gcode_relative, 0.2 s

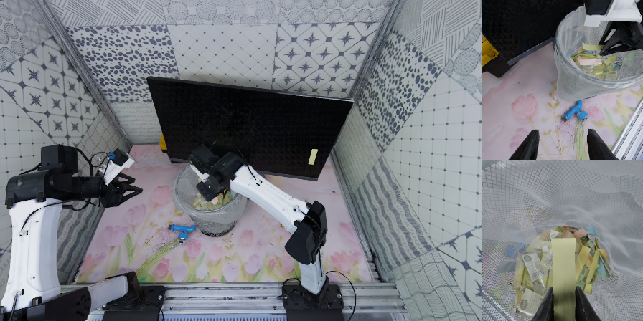R 296 41 239, 32 30 -90, 69 -72 1, 18. L 247 255 344, 48 -55 -69, -75 -67 1, 45. Camera -103 -76 888, 63 1 -77, 0 -100 -2

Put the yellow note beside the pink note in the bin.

T1 G91 G1 X0.4 Y0.9 Z-6.0 A-0.5 B0.6 C0.0 S14.0
T2 G91 G1 X0.0 Y0.0 Z0.0 A0.0 B0.0 C0.0 S45.1
